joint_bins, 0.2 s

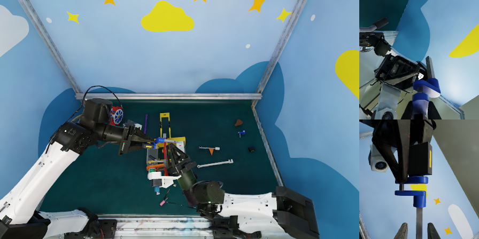R joints 75 67 26 75 37 -97, 192 -34 356, 78 45 44, -22 -46 86, 22. L joints -28 75 87 -51 62 -87, 198 33 377, -9 -95 -31, 52 -31 80, 16. Camera -99 -61 871, 63 -1 -78, -1 -100 0

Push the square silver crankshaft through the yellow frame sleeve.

133 125 122 132 131 125 64 132 130 123 135 130 158 0
